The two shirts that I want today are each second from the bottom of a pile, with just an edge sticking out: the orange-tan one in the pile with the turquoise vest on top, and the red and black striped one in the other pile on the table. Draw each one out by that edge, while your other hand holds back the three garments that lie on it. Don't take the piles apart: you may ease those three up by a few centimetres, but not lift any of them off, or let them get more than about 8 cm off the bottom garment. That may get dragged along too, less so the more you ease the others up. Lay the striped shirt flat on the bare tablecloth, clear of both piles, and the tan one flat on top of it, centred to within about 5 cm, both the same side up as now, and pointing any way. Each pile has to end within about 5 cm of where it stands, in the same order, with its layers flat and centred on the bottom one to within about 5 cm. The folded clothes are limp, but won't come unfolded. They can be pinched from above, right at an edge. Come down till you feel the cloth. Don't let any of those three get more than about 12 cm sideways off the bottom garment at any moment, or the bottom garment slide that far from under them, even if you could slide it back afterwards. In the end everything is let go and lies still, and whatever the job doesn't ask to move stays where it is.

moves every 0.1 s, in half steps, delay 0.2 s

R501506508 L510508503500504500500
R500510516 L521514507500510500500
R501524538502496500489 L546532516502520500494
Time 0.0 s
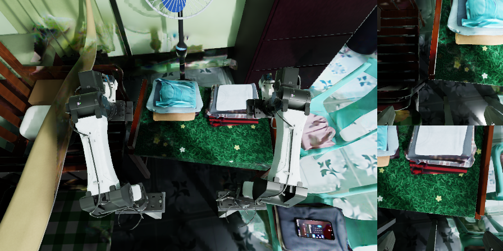C562 R566665352498589545600500504095 L433662348497588548600502503095

R500538557502496500489 L565540525506528503494
R499552585504492501482 L592556537512540504490
R496558604508490501487 L607560547516548504493
R496562621512488502480 L620568556518554502489
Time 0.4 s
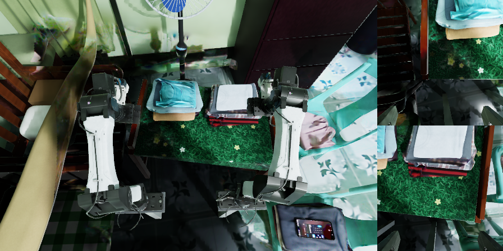C562 R567670358498590544600500504078 L444671350505590544599501487086

R495562628516488502486 L626570565522558503492
R494560632518486502480 L632574572522562501489
R492558634518484502487 L639578575522564499493
R492558634518484502480 L643580578520564499489
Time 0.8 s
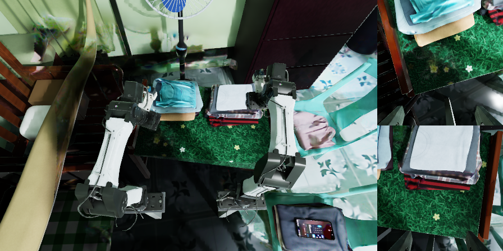C562 R567682376496589546600501508052 L464686355517589543590503457073

R490558632518484502486 L647578576521566497492
R490550634520482503477 L647576574523568497489
R490540638524482503483 L650578573521568495492
R490538638524480501475 L641574563521570495489
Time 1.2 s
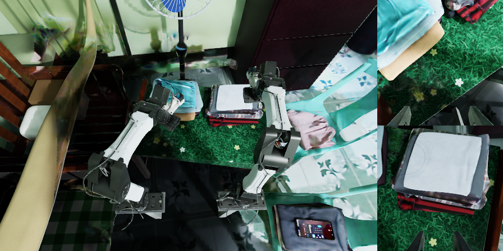C562 R568697394492588547599502513025 L486702364530588537571506430059

R488542634524480501483 L633564558519570494492
R485548623520482503500 L625542557521574493488
R486550615516486502500 L620528556523576491492
R485554609514488502500 L627536549519564491494
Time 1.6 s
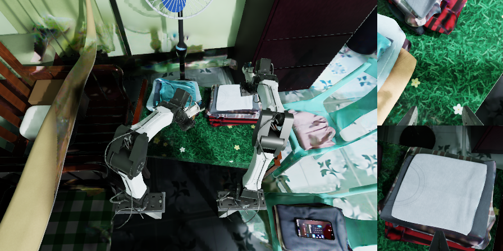C562 R568707413489584553598501519000 L505719371540588527544508410044

R486558605512488502500 L634550540515550492500
R485564599510488503500 L649562534509536493500
R485570593510488503500 L655566533507526493500
R485564579508488503500 L655558533507520493500
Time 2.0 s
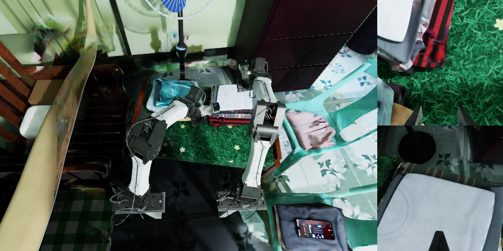C562 R568718429487582556598501522000 L525728378547586520518513403039

R485556569508488503500 L649552532507514493500
R485536552506490503500 L626542527505510495500
R483522538506490503500 L602538522502506498500
R483510520504492503500 L563532513
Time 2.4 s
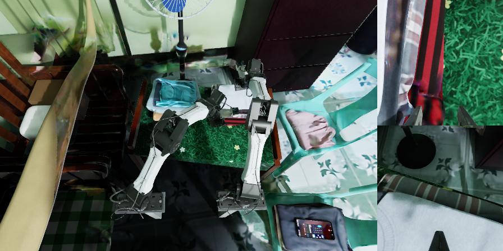C562 R569729440485581557597501524000 L550738382553583518507517402039

R483506510502492502500 L537528507496500503500
R483506506500494502500 L512522500494500503500
R483506506500494502500 L502516498496498503500
R483508504500494502500 L498514498
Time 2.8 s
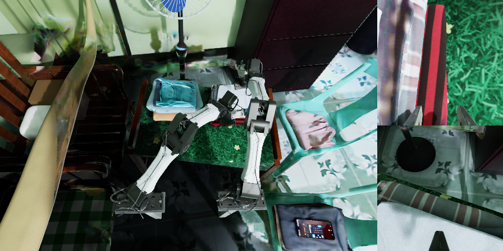C562 R569729442485580559597500525000 L560741384554583517504518402039

R484512502500494502500 L498512500
R486512500498494502500 L498512500
R490508499 L498510502
R496504499 L500510500
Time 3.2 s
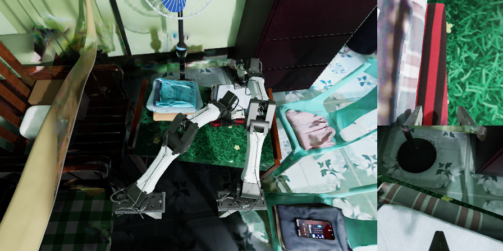C562 R567730442483579558596501527000 L560741384553583517505517402039

L500508500
L500504500
hold
hold
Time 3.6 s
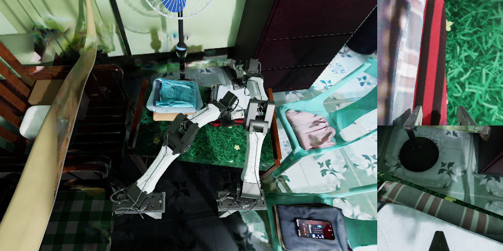C562 R566730442482580558596501528000 L559743384552584516505516401039

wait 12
R498502500 L504504501
R496508499 L508510501
R496510499 L508512501
R494514499 L508516499
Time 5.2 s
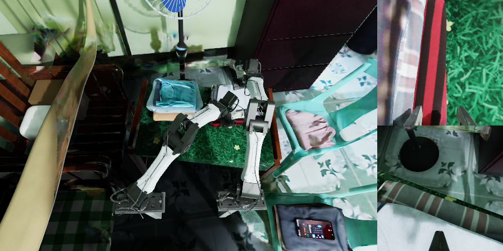C562 R566731442482580558596501528000 L560743384552584517505516402039

R492520499 L510516499
R490520499 L512512500
R490520501 L514512500
R488520502 L512514498
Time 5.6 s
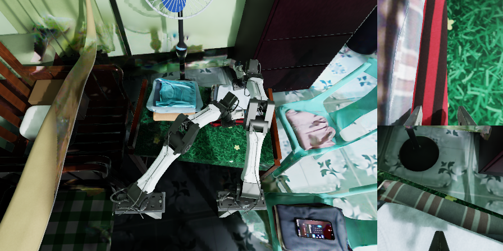C562 R566732442482580557596501528000 L561745384552584517505516401039

R488520502 L512514498
R490518501 L510516497
R492516501 L510516499
R494514501 L510514501
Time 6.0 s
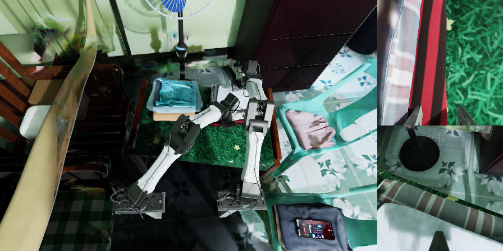C562 R565733442482580558596501529000 L561748384551584516505516401039

R496514499 L510514501
R494514499 L510514503
R494514499 L510512503
R496514499 L508518501
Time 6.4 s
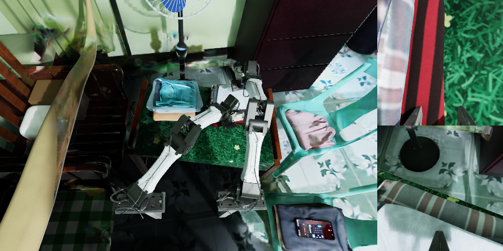C562 R565733442482579558596501529000 L562750384551584516505515401039

R498510500 L506522499
R500508500 L504526497
R502506498 L503530496
R502506498 L501536494
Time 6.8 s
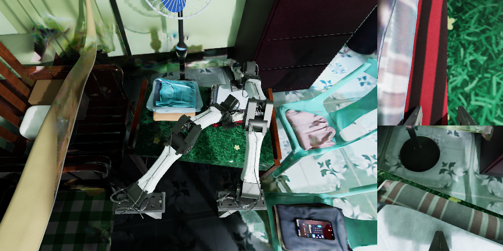C562 R564734442482579558596501528000 L563750385553583517506517402039

R500504498 L501538492
R500500500 L500500500500500500500
L500500500
hold
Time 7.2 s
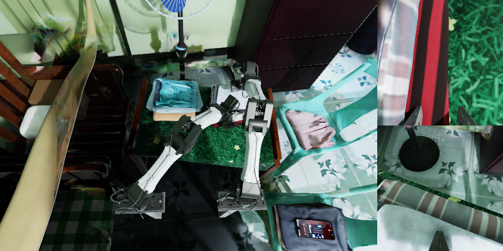C562 R565735442482579558596501528000 L563750385553583518506517402039

hold
hold
hold
hold
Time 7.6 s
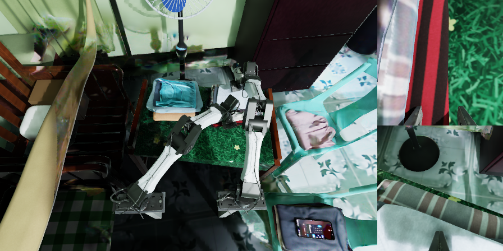C562 R565735442482580558596501528000 L563750385553583518506517402039

hold
hold
hold
hold
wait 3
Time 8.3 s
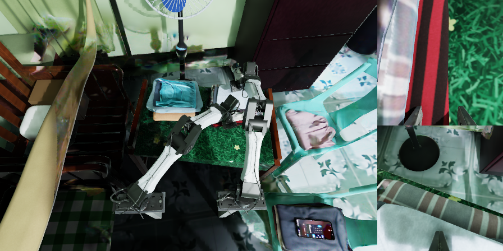C562 R565735442482580558596501528000 L563750385553583518506517402039

hold
hold
hold
hold
hold
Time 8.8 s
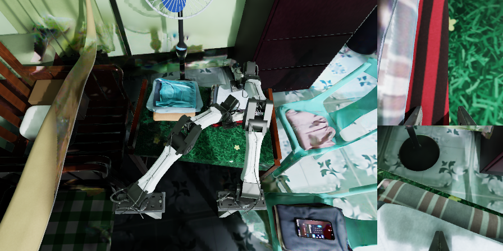C562 R565735442482580558596501528000 L563750385553583518506517402039

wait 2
R500512500 L500506498
R500526500 L499512494498500502500
R500538500 L499512494498500502462
R500548498 L499512494498500502462
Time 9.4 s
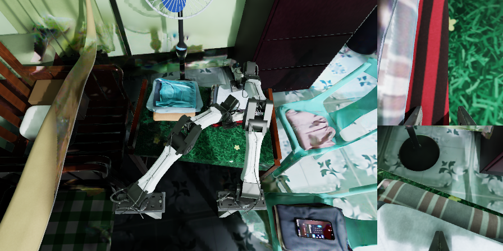C562 R565735442482580558596501528000 L563750385553583518506517402039

R499550494 L495514493496500503484
R499552490 L492514497497502504491
R500550488494500501500 L492514497497502504491
R498548484492500501500 L493512495497502504491
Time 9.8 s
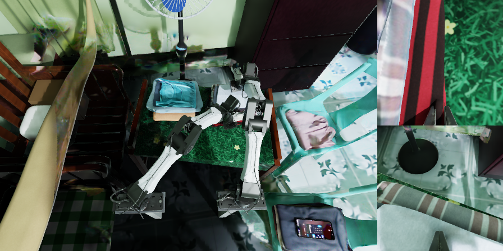C562 R565736444483577561596499528000 L564750385554582518507517402010

R498550482490500501500 L495510495
R499548480490500501500 L495510495
R499548480490500501500 L495510493
R499548480490500501500 L495508493
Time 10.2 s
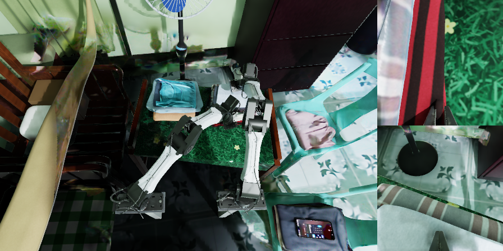C562 R565736445483577562596499528000 L564750385553583518507516402010

R499546478488500500500 L495508495
R499546476486500500500 L495508495
R500544474486500500500 L497508494
R500544474486500500500 L497506494
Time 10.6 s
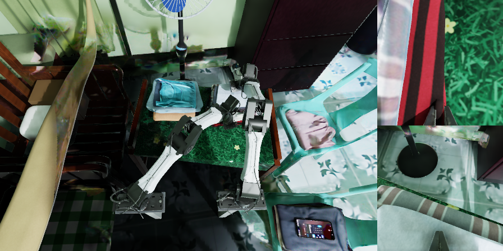C562 R565736445482575563596499528000 L564751385553583517507516402010

R499542476486500500500 L497506496
R501540476486502500500 L495506495
R501538476486502500500 L497506496
R500540474484500500500 L497504496
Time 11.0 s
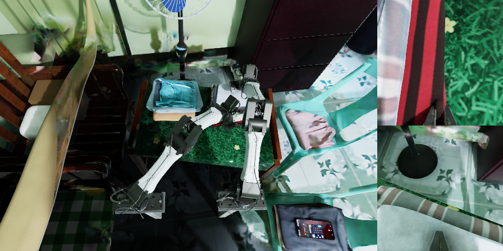C562 R565737446482575564596498528000 L564751385553583517506517402010

R500540474484500502500 L497504496
R500538474484500502500 L498504498
R499538476486500500500 L498504498
R499538476486500500500
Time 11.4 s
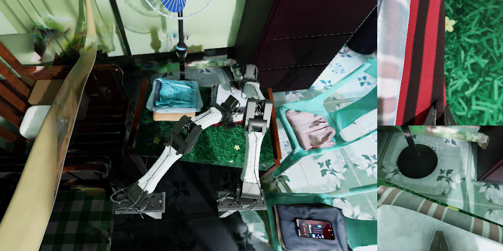C562 R565737446482575564596498528000 L563751385553583517506517402010

R500542474486500500500 L499500490
R500548472486502500500 L500500482
R500548470484502502500 L497496463
R500546470484500502500 L498486443
R501544466482500502500 L497484419
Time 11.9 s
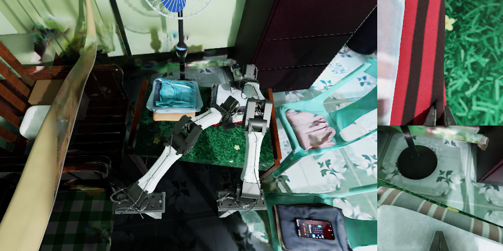C562 R564737446482573565596498529000 L563752385554582518505518402010

R501546466480502501500 L503482402496498503492
R501546466480502501500 L508478384494496501492
R501544466480502499500 L514464381496494497492
R501544466480502501500 L517454385497492494492
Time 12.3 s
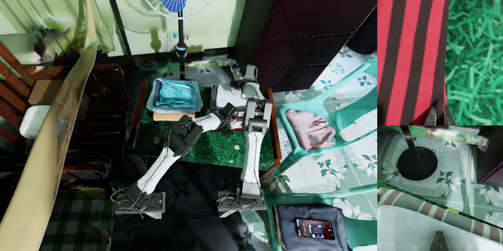C562 R564737446482573566596498529000 L560756372551584517501518402009

R501544466480502501500 L519456386497492494492
R501544466480502501500 L522458396493490489492
R501544466482502502500 L524458412492488487492
R500544468482502502500 L524462427490486485492
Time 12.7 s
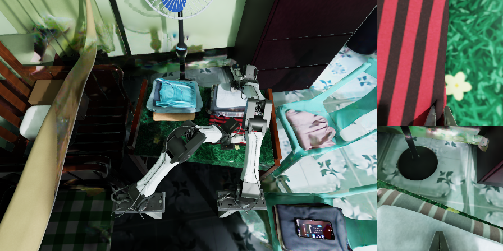C562 R564737446482573565596498529000 L558757352548587513497516401009

R500544468482502502500 L523468434488486484492
R500542468480502501500 L521468450490486485492
R500542468482502502500 L520470458490486487492
R500542468482502500500 L520468472489488488492
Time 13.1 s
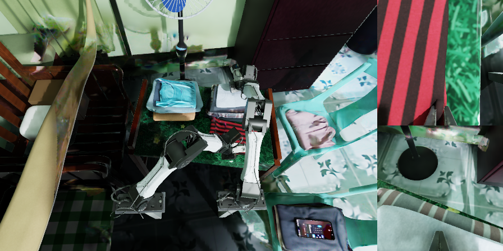C562 R564737446482573565596498529000 L559757342549586511497515401009

R502542468480502499500 L517470480489488488492
R502542468480502501500 L516470484489488488492
R502542468480502501500 L516468486491488489492
R500542468482502500500 L516468486491488491492
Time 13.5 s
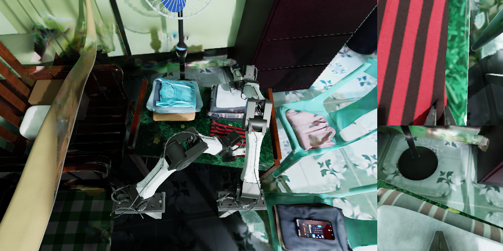C562 R564737446482573565596498529000 L559757340550586511498514401009

R502542468482502500500 L516468486491488491492
R502542468480502499500 L516468486491488491492
R500542468480502501500 L516468486491488491492
R502542468482502502500 L506472485491488489492
R502542468482502500500 L496478483492486487492
R502542468480502499500 L493478479492486487492
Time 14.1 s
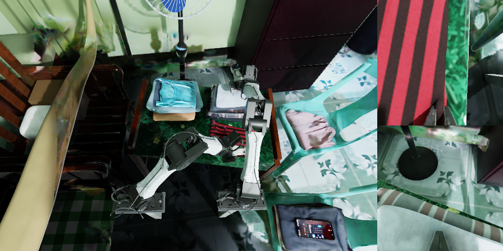C562 R564737446481573565596498529000 L559757340550586511498514401009

R502542468480502501500 L489480476489486488492
R500536470480502501500 L495480479489486492516
R500530472480502499500 L496482481487486494516
R499522476482502500500 L502480486489486494513
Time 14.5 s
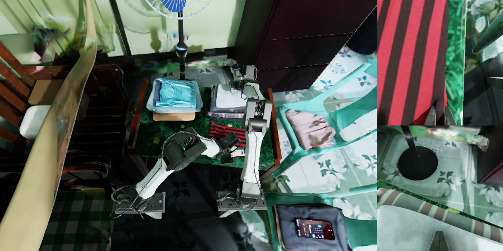C562 R564737446481573565596498529000 L557757339553584513499515401011

R498516482482502500500 L503476496493486495500
R498504486484502500500 L496466497493486495500
R498494488486502500500 L488456496493486495500
R498474488490502501500 L470432500493488495500
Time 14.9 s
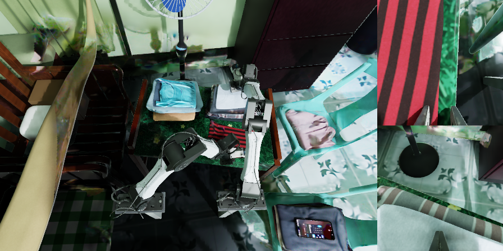C562 R564737445481576562596500529000 L557757337553584511500513401024

R499452490492502499500 L455406504495488493500
R501418490 L440384522497484490500
R501384494 L438364552502476482500
R499366480504496499514 L431346581505470474491
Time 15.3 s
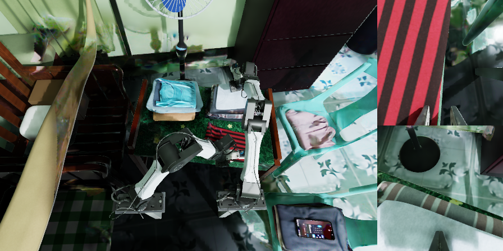C562 R564735443482581556596502528000 L546754332546588506501506400024

R497358461506490499506 L418340596508466473491
R493370428505470495509 L407348607507466475490
R492364412509450493500 L402356614507468477495
R485370403513440492513 L403376622507464477495
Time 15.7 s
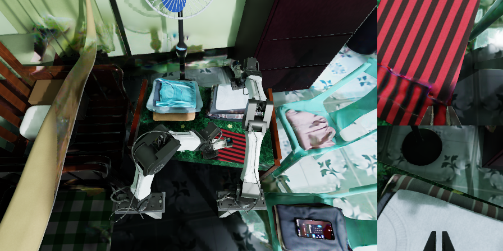C562 R563729436481585549595503531006 L528738344548587513518505402014

R488386397515436492508 L405384633509460477500
R472410395513436492513 L415388650514460474500
R453422401513434492509 L420384663518460472500
R427436410517430492507 L420392671520458472500
